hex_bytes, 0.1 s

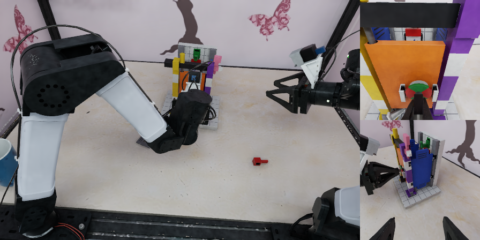R 262 352 496, -76 31 57, 60 1 80, 59. L 55 426 546, 16 17 97, 99 -1 -16, 10. Camera 543, 2 69 72, 100 -3 0

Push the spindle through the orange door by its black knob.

8008008008008008005D28067FF818800800800E92
